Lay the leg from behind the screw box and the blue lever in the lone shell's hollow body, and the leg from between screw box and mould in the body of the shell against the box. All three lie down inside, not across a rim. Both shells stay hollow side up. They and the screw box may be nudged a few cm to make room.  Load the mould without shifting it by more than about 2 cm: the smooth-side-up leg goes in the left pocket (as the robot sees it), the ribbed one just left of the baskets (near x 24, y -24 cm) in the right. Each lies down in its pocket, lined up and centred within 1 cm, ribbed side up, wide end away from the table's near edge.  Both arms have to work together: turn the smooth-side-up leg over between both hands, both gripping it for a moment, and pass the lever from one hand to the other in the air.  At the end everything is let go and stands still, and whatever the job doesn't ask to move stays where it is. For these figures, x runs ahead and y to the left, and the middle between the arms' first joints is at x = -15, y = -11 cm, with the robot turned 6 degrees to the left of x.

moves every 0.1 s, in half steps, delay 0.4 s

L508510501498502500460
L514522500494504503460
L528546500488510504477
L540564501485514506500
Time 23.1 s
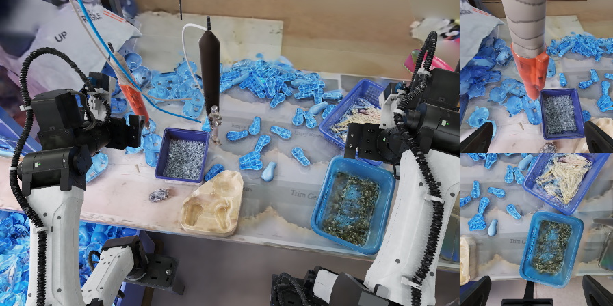C560 R572636330508589544599500483094 L439636352517556581598498480094

L534560502485512506500
L535562506485510508500
L535560508487510508500
L543570508485512508500
L528546511493506505500
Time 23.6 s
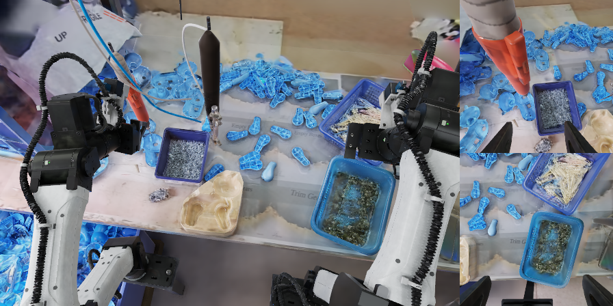C560 R572636330508589544599500483094 L444643351522562575596498473053

L528542516491504505500
L533544522489504507500
L537548521487506508500
L536554526479504511500
L534552532474500514500
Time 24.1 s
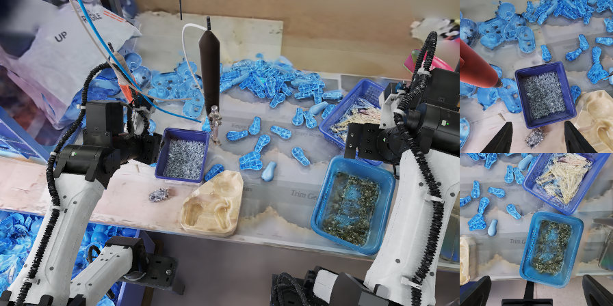C560 R572636330508589544599500483094 L452657350526573564593498464053

L540550541468498516500
L540536545466496519500
L536530542464494519500
L532536532458494522500
L534542516455494524500
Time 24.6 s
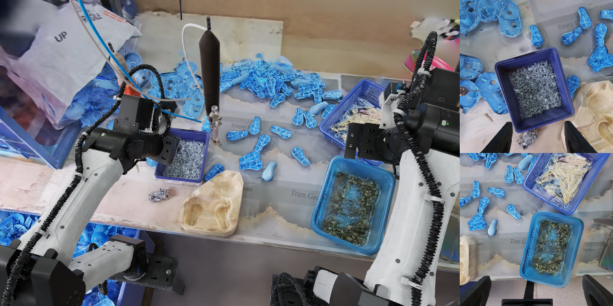C560 R572636330508589544599500483094 L460670353524585548591498458053

L536544499451496525500
L542540478449498527500
L544536466449498527500
L542532454449498527500
L536528449453498526500
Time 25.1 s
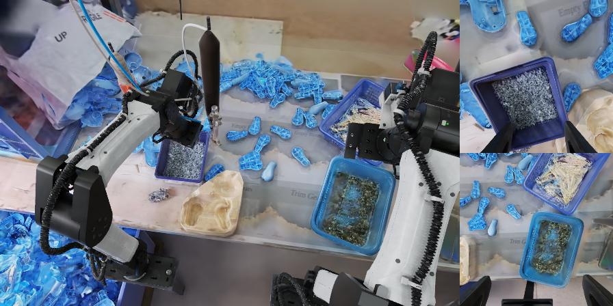C560 R572636330508589544599500483094 L471678364515595526590498457053

L522522451457498526500
L514516454463498523500
L506512457466498521500
L505508459468498518500
L503508459472498516500
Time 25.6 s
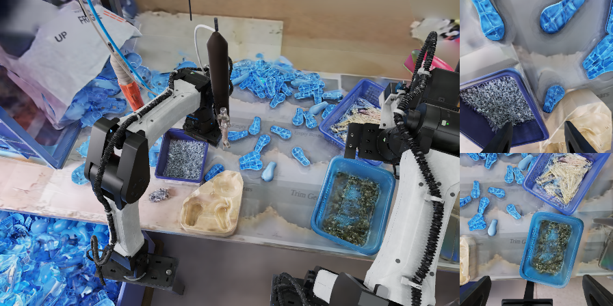C560 R572636330508589544599500483094 L483685363504600502589498455053

L503506461474498516500
L497504462476498513500
L500504466476498513500
L501506464476498513500
L503506463476498513500
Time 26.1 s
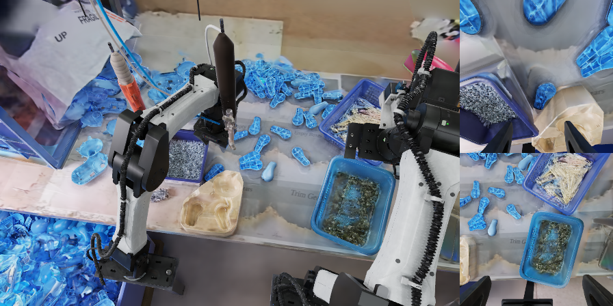C560 R572636330508589544599500483094 L488688361497600491589499455053

L499504464477500511500
L495502464481500511500
L492498467483498508500
L492498469483498508500
L492498469483498508500
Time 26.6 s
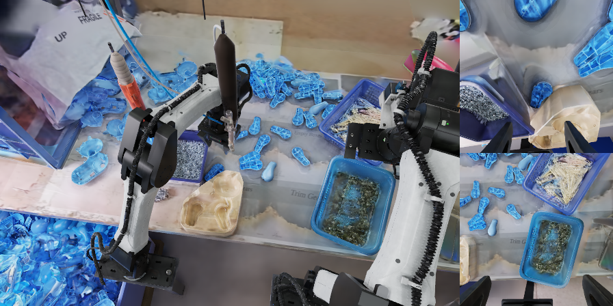C560 R572636330508589544599500483094 L490689361493599486589500455053

L492498469483498508500
L494500471485498506500
L495500476487500506500
L494498485490500503500
L497498490
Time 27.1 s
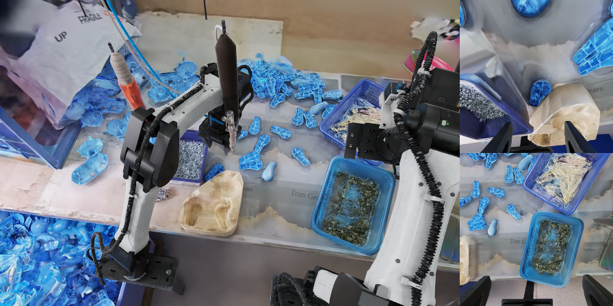C560 R572636330508589544599500483094 L490689360492598484589500455053

L497498494
hold
hold
hold
hold
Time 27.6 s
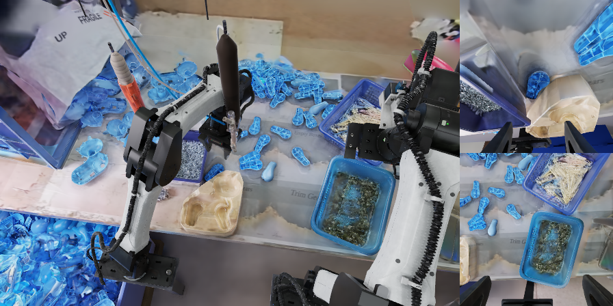C560 R572636330508589544599500483094 L489689356489597477590499456053

L502508504502500500493
L505516507502498500493
L509536511502498500495
L512554517
L512552517
L511556511
L509552507506498497500
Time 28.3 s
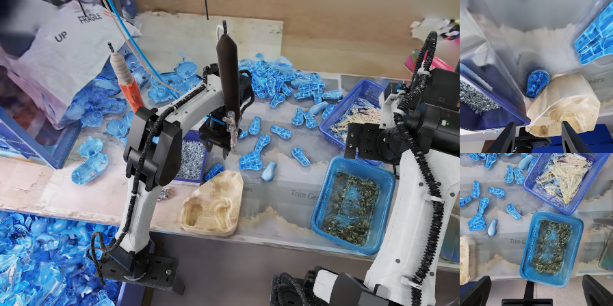C560 R572636330508589544599500483094 L489689356489597477590499456047

L507548507506498497500
L507544507505498495500
L507540509507498495500
L505538505505498495500
L505534507507500495500
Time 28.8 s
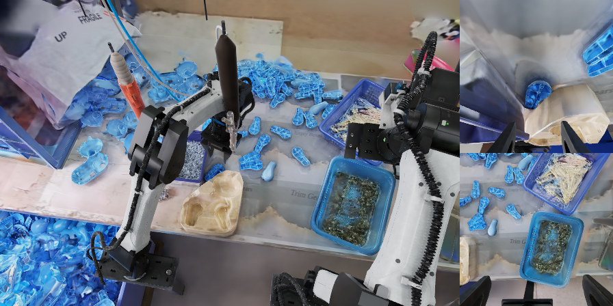C560 R572636330508589544599500483094 L489696356488596475590500456046

L507528509507500495500
L505526507507500495500
L505526507507500495500
L505522507508500497500
L507514509507500495500
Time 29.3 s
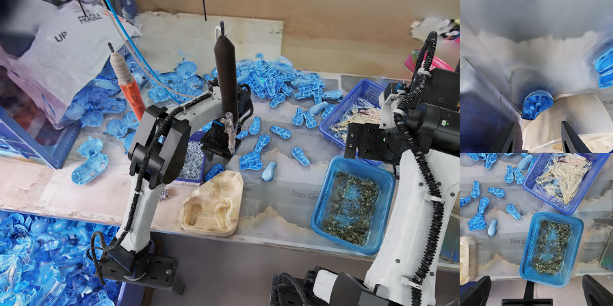C560 R572636330508589544599500483094 L489702355488596474590500457046

L507510511507500495500
L507510509508500497500
L507508507506500497500
L505508507506500497500
L505506507506500497500
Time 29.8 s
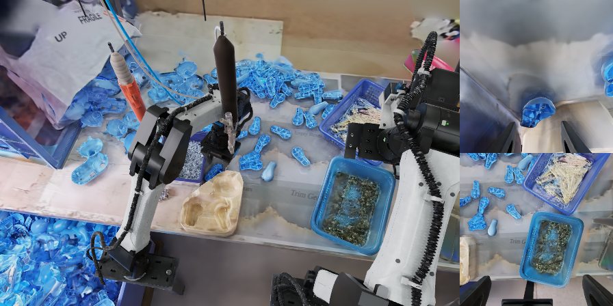C560 R572636330508589544599500483094 L488704355488596475590500457046

L503504506
L503500506
L502496504
L500494502
L500494500
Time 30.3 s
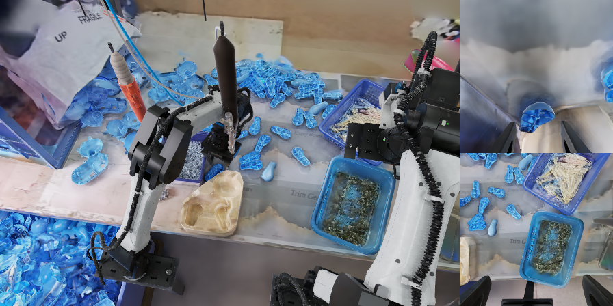C560 R572636330508589544599500483094 L489706355489596476590500457046

L498494500
L498494500
L498494500
L498494500
L498494500
L498498500
L498502500
L498510498
L500514500
L500514502
L502514504
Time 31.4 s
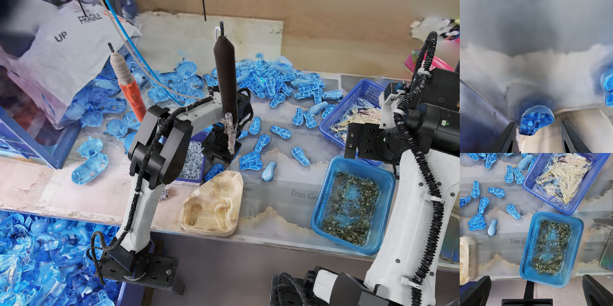C560 R572636330508589544599500483094 L489706355489597477590499457046

L500516502
L500518500
L498516498
L496514497
L496512497
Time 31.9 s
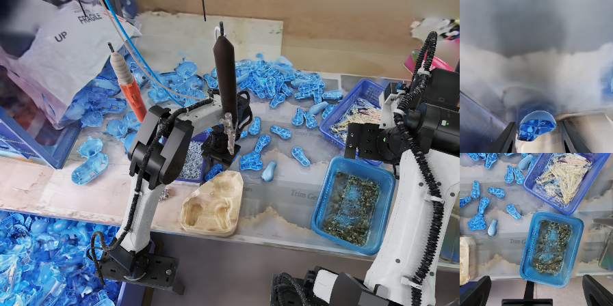C560 R572636330508589544599500483094 L489709354490597477590499457046

L493508495
L493506495
L493506495
L493506495496500502479
L493506495496500502479
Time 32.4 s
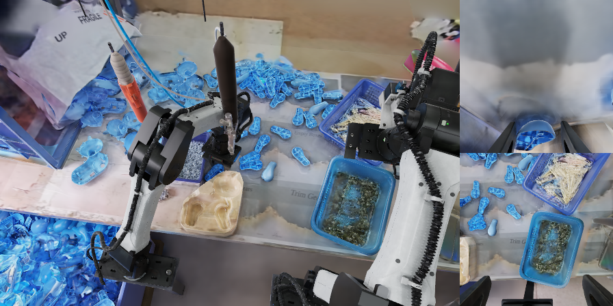C560 R572636330508589544599500483094 L490710355491597478590499457046

L494504497498500502487
L494504497498500502487
L494504497498500502487
L496504497
L496504497
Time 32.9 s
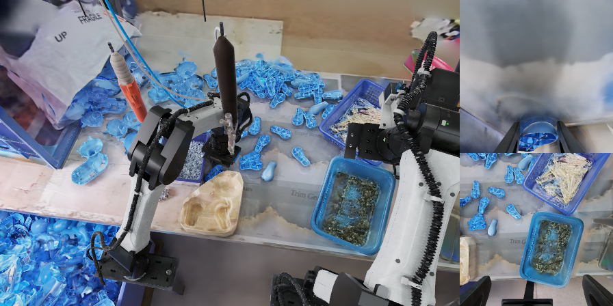C560 R572636330508589544599500483094 L489711355491597478590499457038

L496504497
L496504497
L496504497
L496504497
L496504497
L496504497
L496504497
L496504497
L498504496
L498504496
L496504497
R501506508500504502460 L498500500
R504512516498510502460 L502496502
R511528535499522504460 L511486507
R515542553499532508473 L518476512
R517552568497540510483 L520456516
R520552576499546510500 L525442519
R518536564503540506500 L522448513
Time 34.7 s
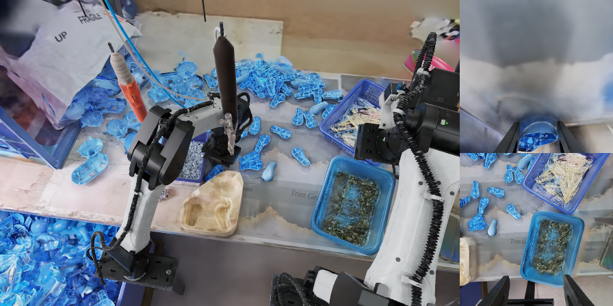C560 R573637331508590543598500481050 L489711355491597478590499457038

R518536562503542506500 L517440508
R520538564503546506500 L512428502502500500490
R517534556503538506500 L513432504
R518536562503542506500 L513418506509500495490
R519534566503544506500 L513402506517500492490
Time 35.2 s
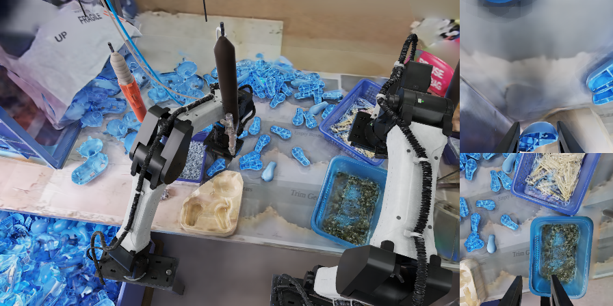C560 R575648342511592537592505461029 L491704357490597478590499457038

R516526558503538506500 L515402510519500489490
R519528566505540505500 L516390512526498484490
R519524568507544505500 L518388514528498482490
R516516562506538503500 L516404512526498484490
R517524566504540503500 L506420515523494487490
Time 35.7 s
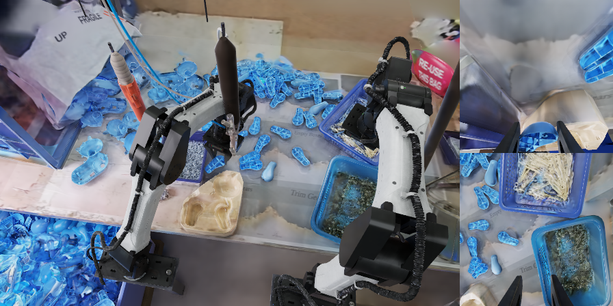C560 R577658352514594530580507441029 L491696356489597477590500457038

R517530566502544504500 L496434519521488489490
R516522558502538504500 L496446519519488491490
R514532559501540504500 L477452521517478492490
R516534560501542506500 L457460528517470492490
R513526551501536504500 L457466530515470492490
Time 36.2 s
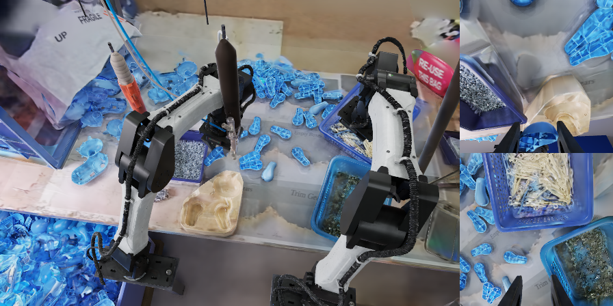C560 R580667363516595525565509424029 L491685356494599486590500457038

R512538543497534504500 L449468541519462491490
R511546539492534503500 L446468547523458491490
R508534529494526501500 L461470543523466489490
R507544521490522501500 L454468552527462488490
R508550513488520502500 L449468557527458490490
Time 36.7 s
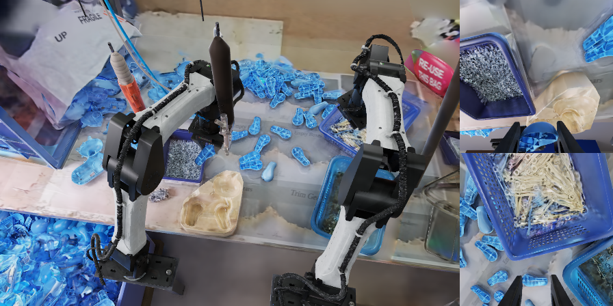C560 R584675375517596522546512412029 L483682356494599487595502469038

R507536511490516499500 L462470551525466491490
R509546511488516500500 L455472556525462491490
R511552511486516500500 L449476557525460491490
R509538509490512499500 L460474552523468491490
R508544503488512500500 L453478557523464491490
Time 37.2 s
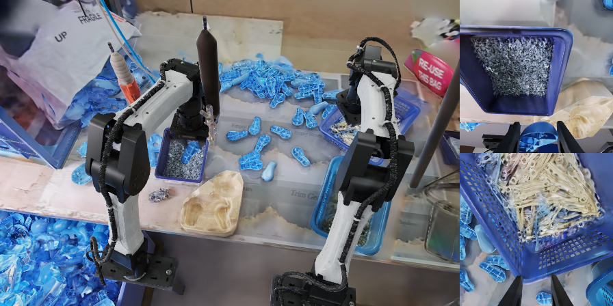C560 R586683383518597518533512406029 L471682359496599488600503491038

R510544501486514500500 L449480561521462489490
R510534503488512498500 L463480555521468489490
R510532497488510498500 L453486559519464488490
R506526487488508498500 L451492561517462488490
R504514487490508497500 L465492557517470488490
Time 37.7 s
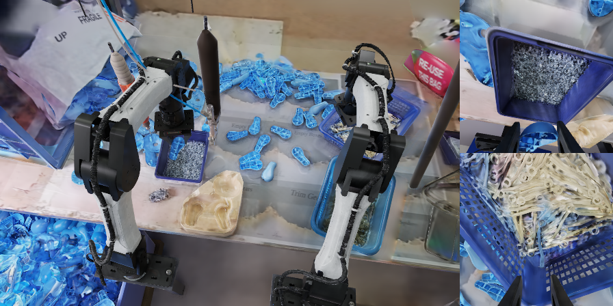C560 R588692387518597514527509404029 L460683364498599489599503512038

R504510487490506499500 L460496562515466488490
R504508487490506499500 L466500563513468488490
R504508485490504499500 L466502567513468488490
R502508484490504499500 L466498567515470488490
R502510482490504499500 L474492562517474488490
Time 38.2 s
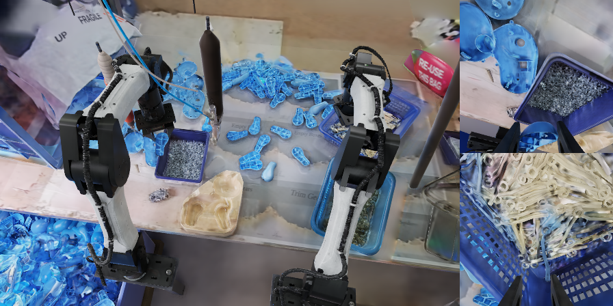C560 R589696389519597512524508403029 L448683367501600491594502533038

R502508486492502499500 L479490559517478488490
R503506490494502499500 L485490556517480490490
R501502494 L487490556517482490490
L491490552517486492490
L489488554517486492490
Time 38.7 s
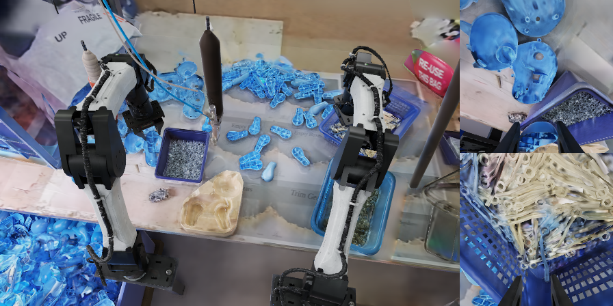C560 R589697388519598510522506403029 L440686371504599489588501547038

L487490554517486492490
L487490554517484492490
L490490550515488492490
L494488549515490494490
L500486548517492494490
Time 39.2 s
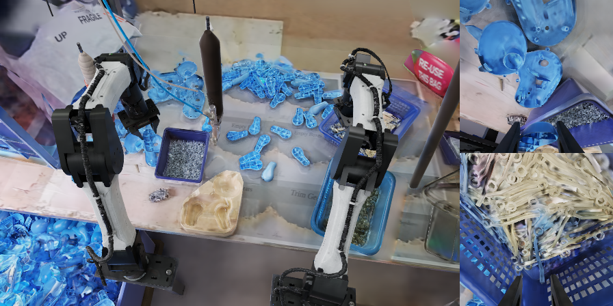C560 R589697387519598507522503402029 L437687372506599489585500553038

L500486544515492494490
L499486542515494494490
L501486542515494494490
L501488536513494494490
L499492526511496494490
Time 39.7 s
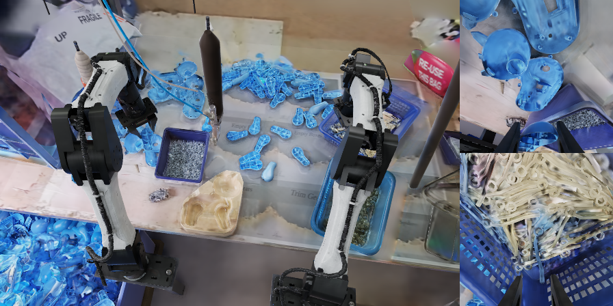C560 R589697387519598507522503402029 L436687374507599489583500556038

L500496516508498497490
L499500508
L501500504
hold
hold
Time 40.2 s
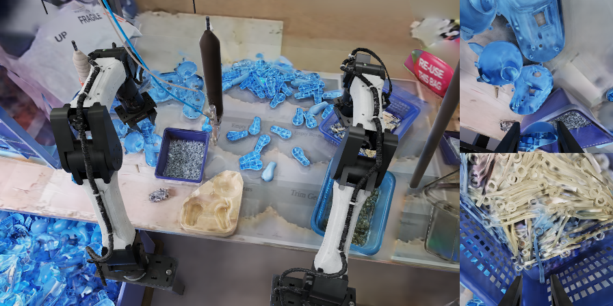C560 R589697387519598507522503402029 L436686378510599495581495558038

hold
hold
R500506500500498500500 L498506496498498502490
R500512500498496498500 L496514497
R502526498496490499500 L493536495498494502490
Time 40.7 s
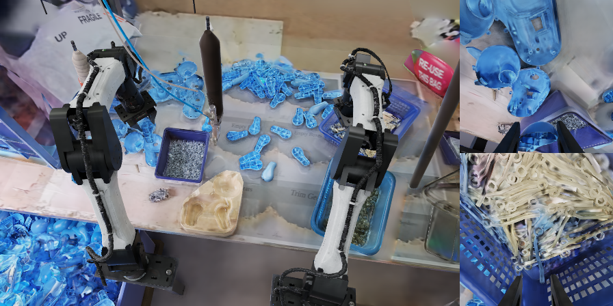C560 R589697387519598507522503402029 L436686379510599497581493558038

R504538498494486497500 L493558491497492504490
R506546497492486497500 L492578487495492505490
R506544503494488497500 L493576493499494504490
R509540505496490497500 L492560501
R506546503496492497500 L492556503
R506546499496494499500 L494550501
R506544499496494499500 L493550495
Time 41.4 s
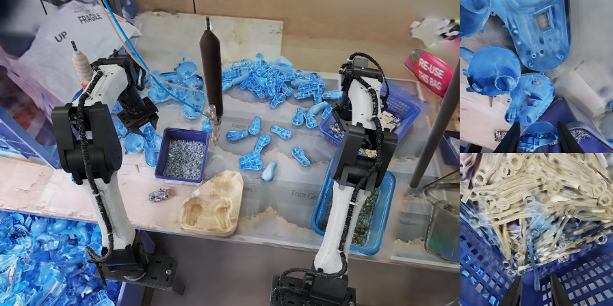C560 R589701386519598505525500403029 L436693378510599496579494561038

R506536501496496499500 L495542491
R504532503496496499500 L495536491
R504530501496496499500 L495534491
R504528501 L494534489494500503490
R504524501 L494536487492500503490
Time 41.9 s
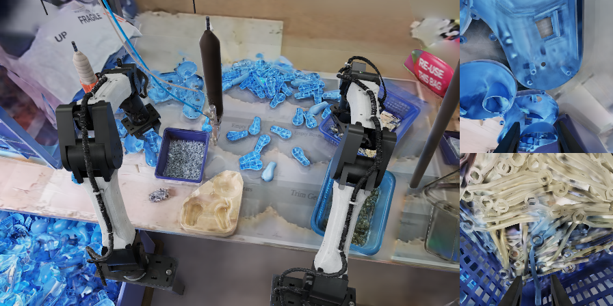C560 R589705386520598505527500404029 L435701379510599499578493562038

R504524501 L494536485492500503490
R504524499 L496534484494500503490
R504524499 L496528484494500503490
R504524499 L496522484494500503490
R504524499 L496520484492500503490
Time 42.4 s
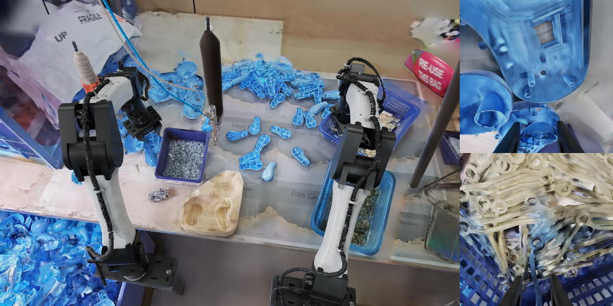C560 R589707386520598505527499404029 L435704380510599499578493562038

R502524500 L496520482492500503490
R502524500496496501478 L496518482492500503514
R502522498496498501478 L495518480492500503507
R502524498496500501489 L496518482492500503500
R500522498 L496514482492500503500
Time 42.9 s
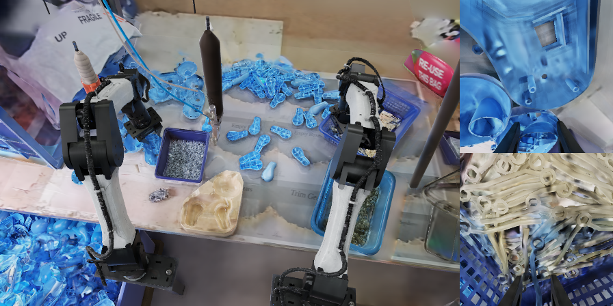C560 R589707387520598505528499404029 L435706380510599500578492562038

R498522498 L496512484492500503500
R498522498 L496512484492500503500
R498522498 L496512484492500503500
R498522498 L496510484492500503500
R498522498 L496510484492500503500
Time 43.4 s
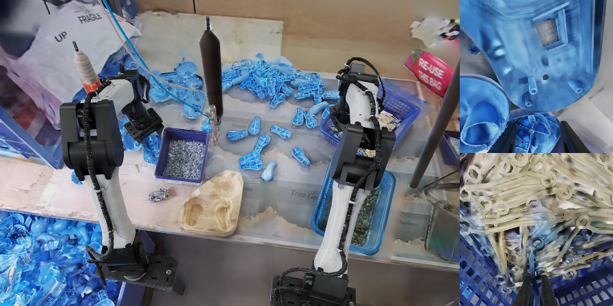C560 R590707387521598505529498404011 L436707380511599500578492562045

R498522498 L496510484492500503500
R498522498 L496510484492500503500
R498522498 L496510484492500503500
R498522498 L496510484492500503500
R498522498 L496510484492500503500
R498522498 L496510484492500503500
R498522498 L496510484492500503500
R500522498 L496510484492500503500
R498522498 L496510484492500503500
R498522498 L496510484492500503500
R498522498 L496510484492500503500
R498514498 L496500484492500503500
R496508499500500502490 L496488484492500503500
R494490497502500504490 L496458484492500503500
R489472493 L496428484492500503500
R485440490507500505490 L496392486494500503500
R478412485509500507490 L498358502
R473374479515500508490 L501348508508502499500
R467338476519500510490 L502348504510502499500
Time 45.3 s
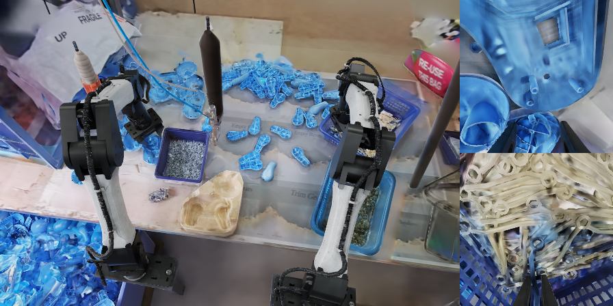C560 R590707387521598505529498404011 L435706379510599498578494562045

R455316482530490512490 L510370483512512496486
R444316487538482513490 L514384470517522492486
R427342495544466516490 L522396453525540489493
R411366514553452519490 L531404442530554484500
R399380527563438518490 L536412437534564479500
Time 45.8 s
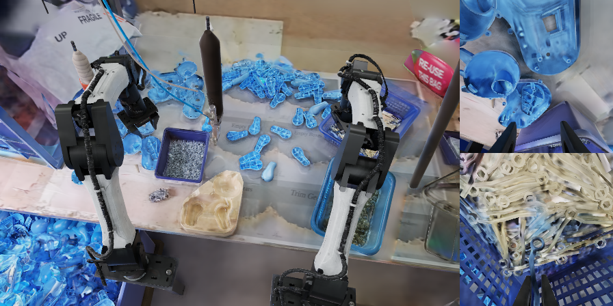C560 R589699385520598508530502405011 L435692379508599492578498562042

R390378539573430515490 L543418446539570475500
R388368535580426512490 L547420456545574472500
R387356533586424509490 L547424460549576471500
R388350521589424504490 L548424464551576471500
R387348513591422500490 L548424464550576469500
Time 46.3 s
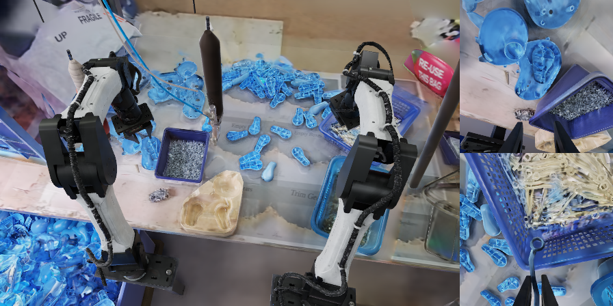C560 R578683381508596528547522414011 L436683365511599491590494543032

R385350497592422496490 L552424465548566468500
R383350487594422494490 L556424466546558466500
R380356479594424492490 L569420469537532461500
R376358476596422492490 L577418472526508454500
R369366471596422492490 L589414470513484448500
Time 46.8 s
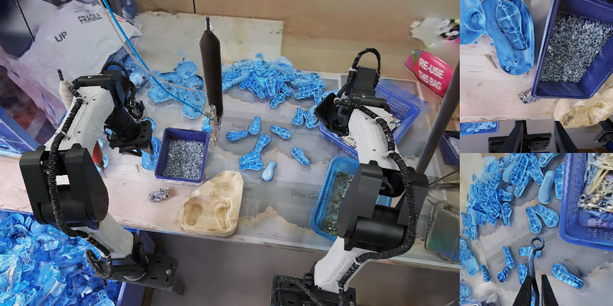C560 R561674379485580558573548451011 L442678350522597496597478503032

R366372465598422493490 L597412467503468443500
R365374453598422493490 L602406464492456441500
R367374441600422493490 L604402462486452439500
R373374422602422493490 L601398459480452438500
R377376407604422493490 L597396455474452437500
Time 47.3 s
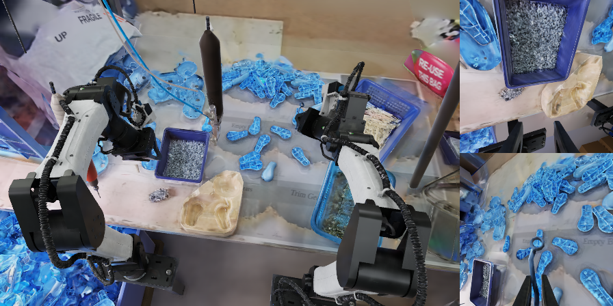C560 R543667372460555573584555504011 L450672344539592501592461493032

R387384388604424494490 L593392452470454437500
R391390375604424494491 L590390448465458436500
R403400357604426494491 L586388444461462436500
R409406346606426492491 L579386441459466437500
R419412343608432492491 L572386436456470437500
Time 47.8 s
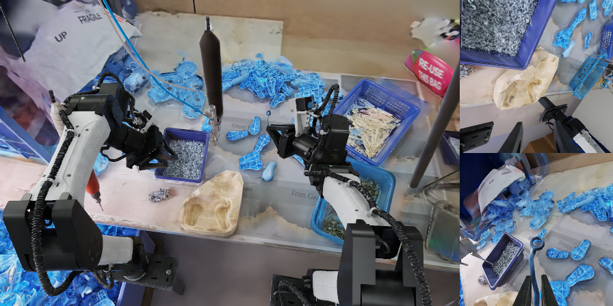C560 R522664361432528568573540556011 L463664338561579503575441529032

R425420344608436492491 L568384433452474438500
R431424372604448491491 L562386431454478441500
R438428397599458489491 L556388434455482445500
R451430430586472491491 L545400444468488452500
R464440452570482493491 L534408453478492458500
